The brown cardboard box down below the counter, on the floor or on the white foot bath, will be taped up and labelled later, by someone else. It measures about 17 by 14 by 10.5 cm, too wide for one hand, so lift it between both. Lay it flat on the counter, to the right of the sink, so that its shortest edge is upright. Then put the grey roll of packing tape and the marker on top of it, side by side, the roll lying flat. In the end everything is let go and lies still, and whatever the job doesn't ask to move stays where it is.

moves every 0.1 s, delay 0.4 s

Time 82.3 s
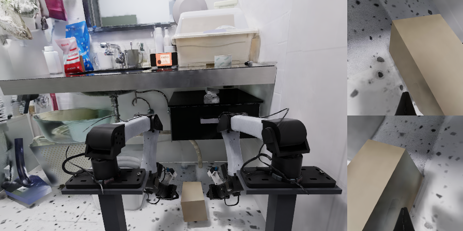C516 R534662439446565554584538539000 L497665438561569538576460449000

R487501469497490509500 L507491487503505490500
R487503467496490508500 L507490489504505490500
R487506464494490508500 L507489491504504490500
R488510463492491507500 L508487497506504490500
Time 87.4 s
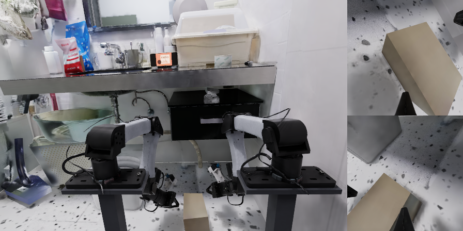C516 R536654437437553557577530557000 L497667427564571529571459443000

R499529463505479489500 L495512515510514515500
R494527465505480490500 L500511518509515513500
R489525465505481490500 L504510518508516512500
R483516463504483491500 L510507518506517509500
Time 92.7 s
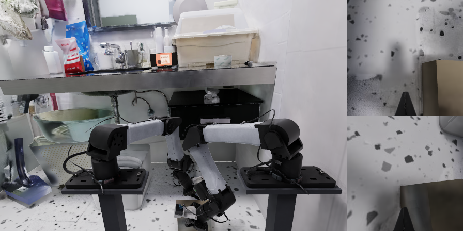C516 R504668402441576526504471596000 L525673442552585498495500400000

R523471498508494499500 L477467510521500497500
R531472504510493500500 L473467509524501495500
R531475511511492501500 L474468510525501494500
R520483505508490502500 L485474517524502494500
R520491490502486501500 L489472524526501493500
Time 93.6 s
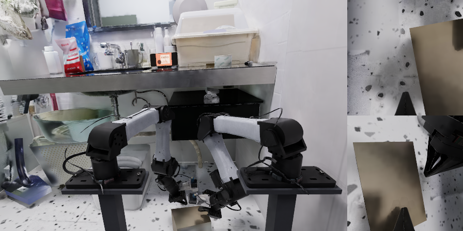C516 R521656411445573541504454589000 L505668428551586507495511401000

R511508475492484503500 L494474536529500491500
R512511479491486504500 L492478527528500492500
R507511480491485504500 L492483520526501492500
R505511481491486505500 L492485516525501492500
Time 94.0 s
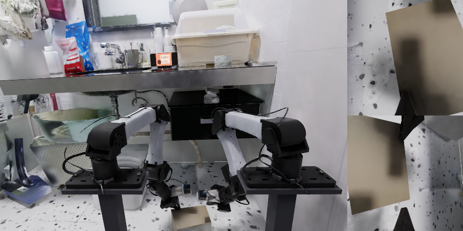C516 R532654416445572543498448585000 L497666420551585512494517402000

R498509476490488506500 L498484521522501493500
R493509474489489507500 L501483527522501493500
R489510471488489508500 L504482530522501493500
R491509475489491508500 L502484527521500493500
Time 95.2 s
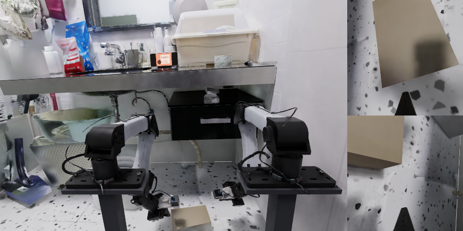C516 R547658425445573540485444582000 L486666411554580526494535406000

R482502472489494509500 L506483530515500495500
R482502473489495509500 L506483530515500495500
R482501473489495510500 L506483530515499496500
R482501473489495510500 L506484530514499496500
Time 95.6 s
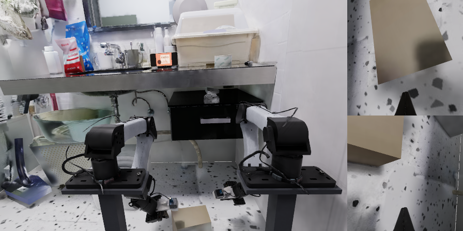C516 R548659426445573540484444581000 L485667409555579527494536407000

R484501475490496509500 L505485527513499496500
R487502479492497507500 L505487524512499497500
R490502484494498505500 L504488521510499497500
R494502487495499503500 L503491517508499498500
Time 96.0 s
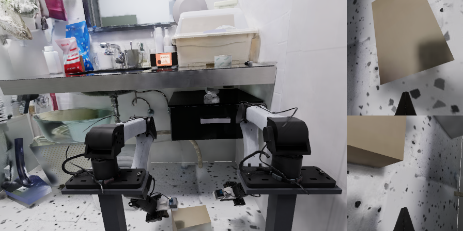C516 R547659424443573537484446583000 L485666411555578529494539408000

R497503490496499501500 L502493512505499498500
R498503493 L502496509503499499500
R499503496 L501497506
R500502498 L501499504
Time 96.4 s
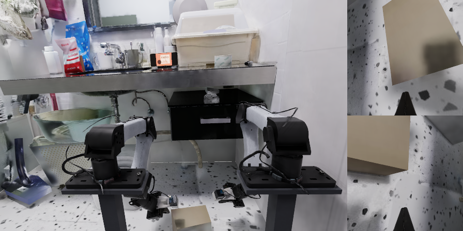C516 R545658421438571533486449585000 L486663415557575535495545411000

L500499503
L500499503
L500500502
L500500502
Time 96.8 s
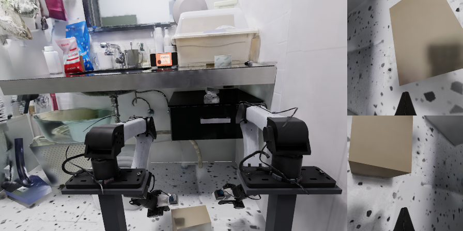C516 R544659420437571531486450586000 L486662416557573537496547412000

hold
hold
hold
hold
hold
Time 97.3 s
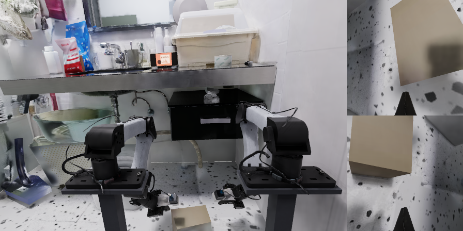C516 R544659420437571531486450586000 L486662417558573537496548412000

hold
hold
hold
hold
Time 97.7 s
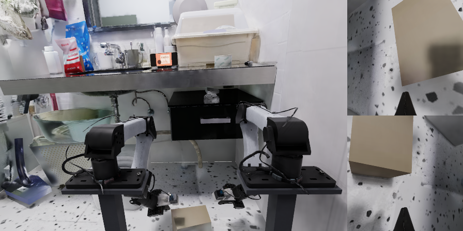C516 R544659420437571531485450586000 L486662417558573537496548412000

hold
R498503494500501501500 L498502497500502499500
R496505486 L496504494499503498500
R492509475498502504500 L494508488498506496500
R489510468498502505500 L493512480497509495500
R487513475498503506500 L497519476496511494500
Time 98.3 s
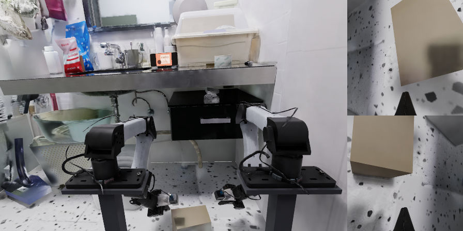C516 R544659419437572531485451586000 L486663417557573537496547412000

R486514485500503507500 L502526472494511494500
R486511495501503507500 L509527474493511495500
R488507502503503507500 L513523478492510495500
R489499501503502507500 L513515486493508496500
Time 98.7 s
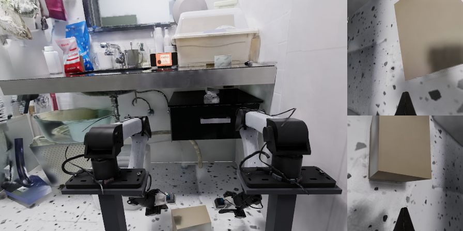C516 R542665408437572527487455588000 L483664420561570537496550413000

R490495498503502507500 L513511489493506496500
R491493495502501506500 L513508489493506497500
R492492492502501506500 L514507492494506497500
R491492489501501506500 L514505495494505497500
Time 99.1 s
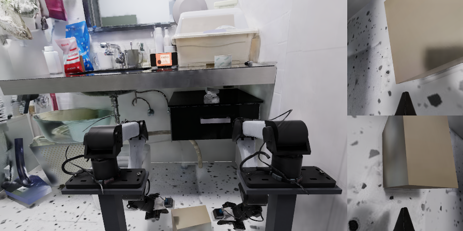C516 R539670403435571527490457590000 L485670421566568532492549413000

R491493487501501506500 L516504498494505497500
R490493487500501506500 L516502498495505496500
R490493488500500506500 L516500498495505496500
R492492494500500506500 L513499495496504496500
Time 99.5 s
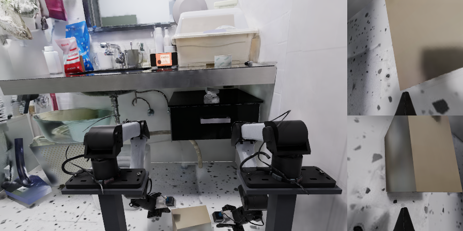C516 R538670400434570529492455589000 L487671423567568528490546412000

R493492499501500505500 L511498493496504497500
R497491504501500505500 L506497489497503497500
R501491507501499505500 L502496487497503497500
R507491513501499505500 L496496481498503497500
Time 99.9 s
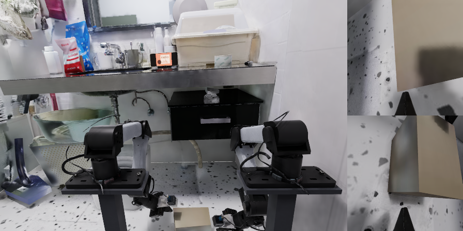C516 R537670395434569529493456590000 L489673425568569525488545411000

R511491518501499505500 L491497475498503497500
R510494524502499504500 L491501470498503497500
R506496526504498503500 L493503471499503497500
R502497522503498503500 L498506470500503498500
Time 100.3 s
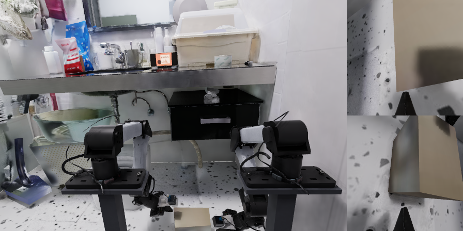C516 R537670394433569528493457590000 L489672423569569524488544411000

R500496515502498504500 L500507471499503498500
R501495514502499504500 L500508468498503498500
R501495516502500504500 L500508470498502498500
R501495517502500503500 L500507472498502498500
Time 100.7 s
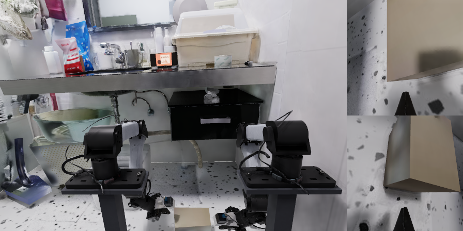C516 R540671399433568528493456590000 L486671420570568524488544411000

R501495517503500503500 L500507472498502498500
R501495516503500503500 L500507472497502498500
R501495517503500503500 L500507472497502499500
R501495516502500503500 L501506472497502499500
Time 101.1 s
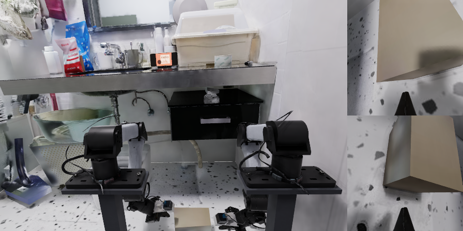C516 R540672400432568527493457590000 L486673416570567524487545411000

R501495514502500503500 L501506474497502499500
R501494512502501503500 L501505476497501499500
R501493512502501503500 L501505479498501498500
R501493512503501503500 L501504480498501498500
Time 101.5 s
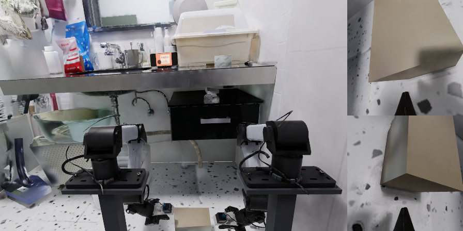C516 R540673402432568527492457590000 L486673414570567524487545411000

R501493512503501503500 L501505479497502499500
R500493512503500503500 L501504480497502499500
R500494511503500502500 L501503483497501499500
R500495509 L501502488
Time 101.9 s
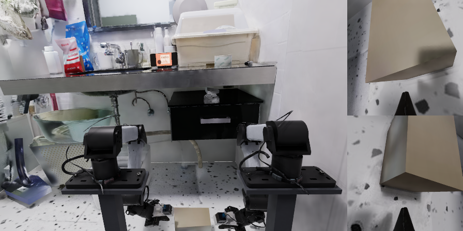C516 R540673402432568527492457590000 L486674413570567524487545412000

R500497505 L501501495
hold
hold
hold
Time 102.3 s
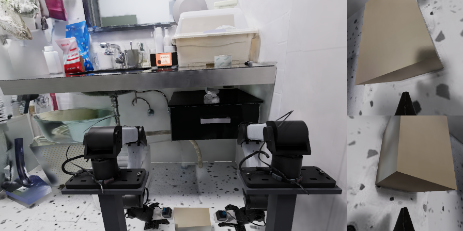C516 R541672404431566529494455589000 L486675408571567521487543411000

hold
hold
R494502499499496499530 L503501498500497499530
R488503500499492498530 L505502495500494498530
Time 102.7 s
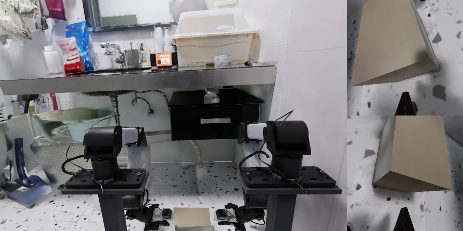C516 R540671405430566529494454589000 L486675407571567521487543411000

R488502501499493497520 L505502495499494498519
R487502501500494498500 L508502496499496499500
R490503500500498498500 L510501502
R491505499 L511501505
R494505499 L506503504500497501500
R494506499499501497500 L504504505500496502500
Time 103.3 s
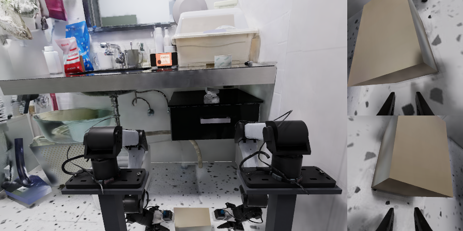C516 R537671405429566525489454588029 L487675405572566524491543410030

R492506497 L504504505500496503500
R492505497 L505503505500497503500
R490504496 L507502505
R488504496 L508502505
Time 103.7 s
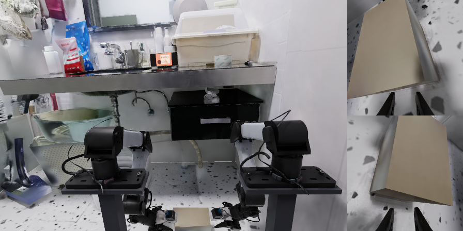C516 R535671406429566524489455589029 L490675405573564524491543410030

R489503496 L508502505
R489503495502497500500 L508501505
R490502494502496501500 L508501505
R490502494502496501500 L508500505
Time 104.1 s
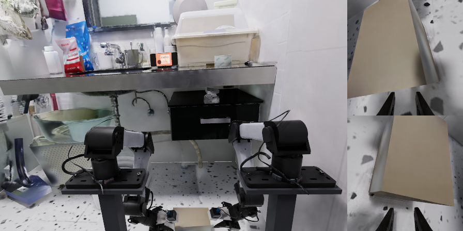C516 R535672406431568525490457590029 L490675405571566526493542410030

R490502494502495501500 L508500505502502499500
R490502494502495501500 L507500505502502499500
R490502494502495501500 L508500505502502499500
R490502494502495501500 L507500504502502499500
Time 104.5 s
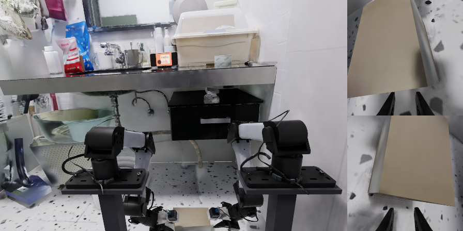C516 R535672407432569526491457590029 L490676405570567526494541409030

R490502494502495501500 L507500504502502499500
R490502494502495501500 L507500503502503500500
R490502494502495501500 L507500504502503500500
R490502494502495501500 L508500504502503499500
R490502494502495501500 L508500504502503499500
R491498495502493500500 L508497505502501499500
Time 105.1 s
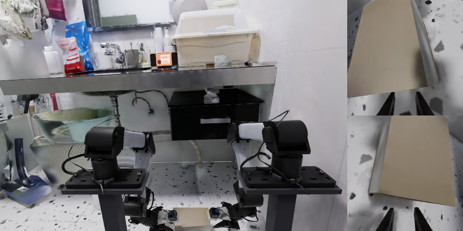C516 R535672407432569526490457590029 L490676405570567526495542409030

R492495496501491499500 L509494505
R492488498502492499500 L509487509502501499500
R491482500502493500500 L509480512503502498500
R491479501503495501500 L509476515504503498500
R491481502503496501500 L510474524506503497500
R492486502503496502500 L510478526508503497500
R491491502503496502500 L510483524508503497500
R491494499503496502500 L509486520507503497500
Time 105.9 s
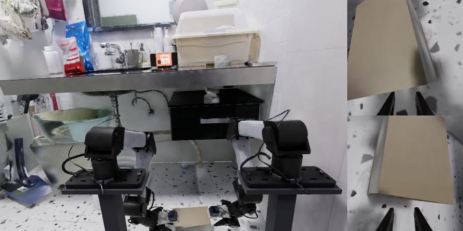C516 R535669407433570524487457589029 L490674403568569524494538408030

R491494498502496502500 L509487518507503497500
R491494498502496502500 L509487518507503497500
R491495498502496502500 L509487518507503497500
R491495498502496503500 L509488518507503497500
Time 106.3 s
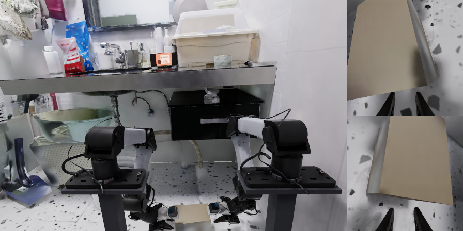C516 R535667408434571525487457589029 L490672405568569525495539408030

R491495497501496503500 L509490515506503496500
R491496496500496503500 L508491510505503496500
R491496495500496504500 L508493507504503496500
R491495495500496504500 L508493506504503496500
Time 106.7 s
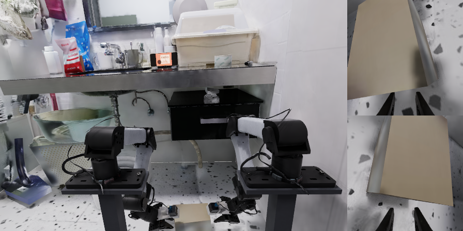C516 R535666409434571526486455588029 L490671407568569526494540409030

R491495495500496504500 L508493506504503496500
R491495495500496504500 L508493506504503496500
R491495496500496504500 L508493506504503496500
R491495496500496504500 L508493506504503496500
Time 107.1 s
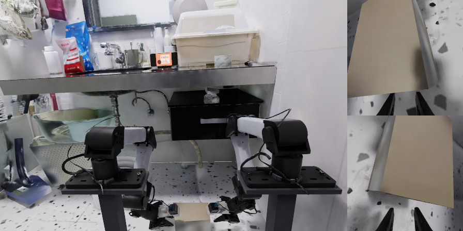C516 R535666409435571526486455588029 L490671408568569527494541409030

R491495496500496504500 L508493506504503496500
R491495496500496504500 L508493506504503496500
R491495496500496504500 L508493506504503496500
R491495496500496504500 L508493506504503496500
R490482497502498503500 L508480507504501497500
R488470498504500502500 L508467508504499497500
R488448500507501500500 L508445509504499499500
R489435507510502499500 L509431512505499501500
R490424513513502499500 L510422513506500500500
R490421519515502499500 L510421513507500500500
R491421519515501501500 L510422512507500498500
R491421517514500502500 L510423508507500497500
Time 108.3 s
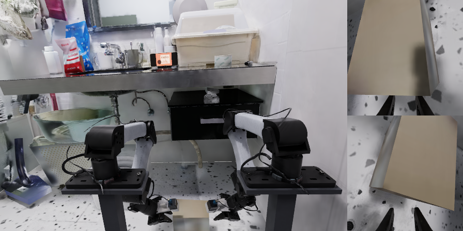C516 R534655404438574526485457589029 L489659407564572527495539408030

R492421517513498504500 L511424508506501494500
R492422516513497505500 L511425507506502493500
R492423515512495506500 L511427507504504492500
R491424512510494508500 L511428504503505491500
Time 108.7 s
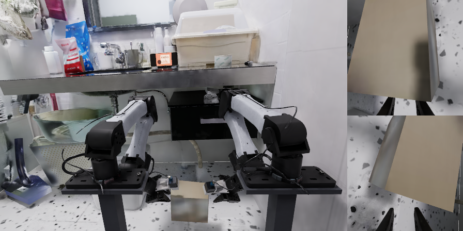C516 R534631405443575535486450585029 L489633409560574532495543410030

R491426508507492508500 L511429501501506490500
R491428502504491509500 L511432494499508489500
R491432495500490509500 L511435489496509490500
R491435490497489509500 L511437484494510490500
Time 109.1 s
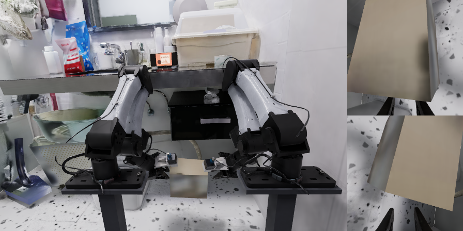C516 R534606411443569545487439578029 L489608414560569540496552415030

R490438485495489509500 L511439480492510491500
R490437485494489509500 L511439482491510491500
R489435485495489508500 L510437483491510492500
R489432485495489508500 L510435482492509492500
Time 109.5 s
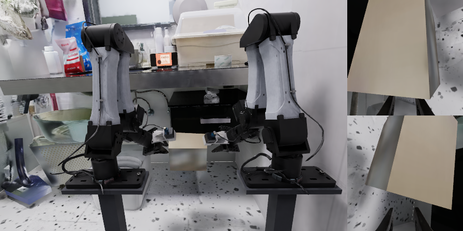C516 R535580415440560552488428569029 L490582419565560546498562422030

R489431484496490507500 L510432481493509493500
R489429484496491507500 L510430480494509493500
R489426484497491507500 L510428482495509493500
R488424484499491507500 L510426482496509493500
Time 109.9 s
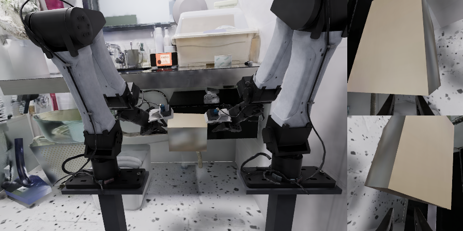C516 R535558415436557551487426566029 L490560419569556546498565424030

R488422485500492506500 L510425483497508493500
R488421485500492506500 L510423483497508493500
R488419487501492506500 L510422484498508493500
R487419487501492506500 L510422485498508494500
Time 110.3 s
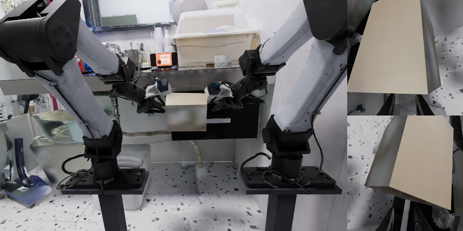C516 R535536414434556551486425565029 L490538418570555545497566425030

R487420489502492506500 L510424487498508494500
R487421490502492505500 L510426489498508494500
R486421493502492505500 L509427492498508494500
R486421495502492505500 L509427494498507494500
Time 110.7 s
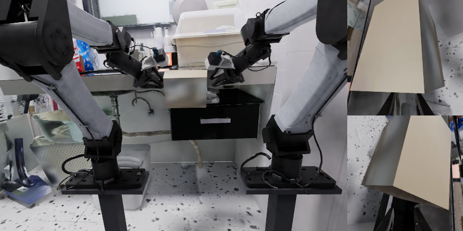C516 R535512413434554552486423563029 L489514416571552547497569428030

R487428509502492505500 L510434508498507494500
R489436521502493505500 L512443521497508495500
R490461531500493505500 L513467531495508495500
R491481535499493505500 L514487536494508495500
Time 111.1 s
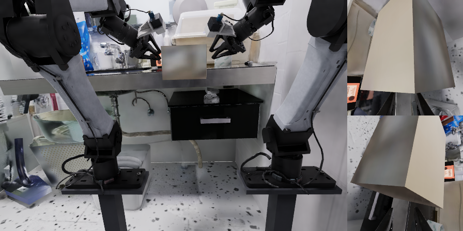C516 R534488414434552554486421560029 L489489417571550549497572431030

R492493534499492504500 L515500535494508494500
R491490524502492505500 L514497524497507494500
R491489526505492505500 L514496526499507494500
R492489528506493505500 L515495530501507494500
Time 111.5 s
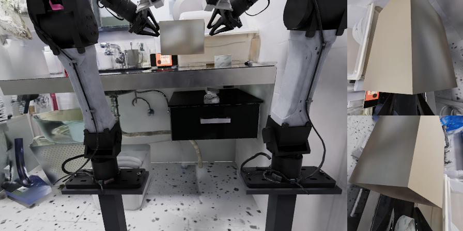C516 R534474425434552554486421559029 L489475428571550549497572431030

R492488536507493505500 L515496537502507494500
R492489532507493505500 L515498533502507494500
R491490529507493505500 L514499529502507494500
R491487523508493505500 L514495524503507494500
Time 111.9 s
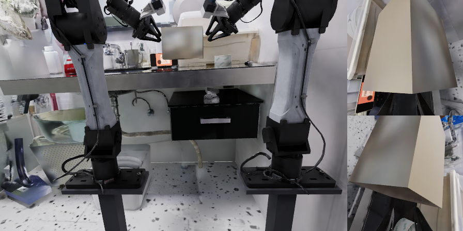C516 R535477435434554551486423563029 L489478438571552547496569428030

R491484522509493505500 L514492522503507494500
R491485519508493505500 L514493520503506494500
R491486517508493505500 L514495517502506494500
R491486513507493505500 L514496513502506494500
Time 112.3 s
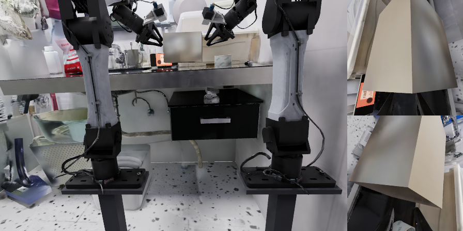C516 R535481445433555550486424564029 L490481448571553546496568427030

R491485511507494505500 L513495512502506494500
R491484511507494505500 L514494512502506494500
R491485511507494505500 L513495512501506494500
R491486511507494505500 L513495512501506494500
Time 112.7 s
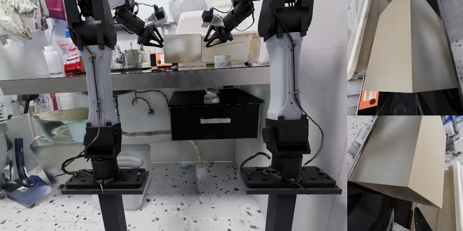C516 R536482450433554550485424563029 L490482453572552546496569428030

R491486509507494505500 L513496509501506495500
R490485506507494504500 L513495506501505495500
R490484504507494504500 L513494504501505495500
R490483503507494504500 L513493503501505495500
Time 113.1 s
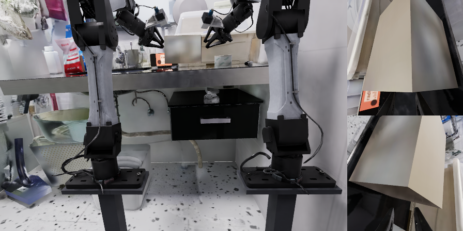C516 R536482453433554551486423562029 L490482456572551546496570428030

R490484502506494504500 L512494503501505495500
R490484502506494504500 L512494503501505495500
R490487501505494504500 L512496501500505495500
R490490499504494504500 L511498499499505496500
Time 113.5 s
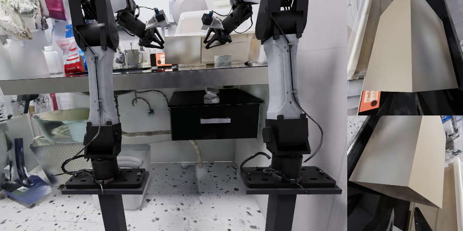C516 R536482454433554551486423562029 L490482457572551546496570429030

R489491498503494504500 L510498498499504496500
R489491498503494504500 L510498498498504496500
R489492497503494504500 L510498498498504496500
R489492497503494504500 L510499497498504496500
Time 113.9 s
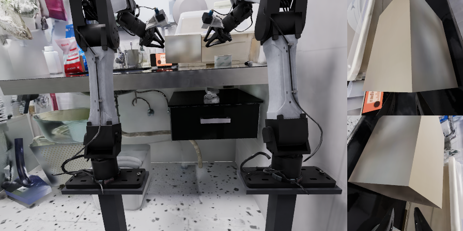C516 R536480455433552552486421560029 L491481458573550547496571430030

R489493497502494504500 L510499497498504496500
R489493496502494504500 L510499496498504497500
R489493496502494504500 L510499496498504497500
R489493496502494504500 L510499497498504497500
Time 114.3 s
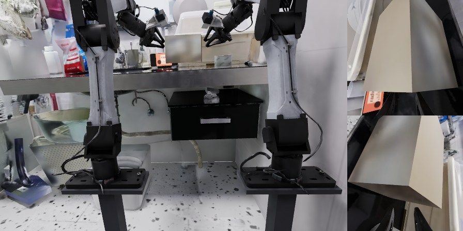C516 R536480455433552553486421560029 L491481459573549547496572430030

R489493496502494504500 L510499496498504497500
R489498496502494504500 L510504496498504497500
R489504496502495504500 L510510496498504497500
R489513496502495504500 L510519496498504497500
R489515494503495504500 L509522493499504496500
R489510492505495503500 L509516491502504496500
R489510493505495503500 L510513491503504497500
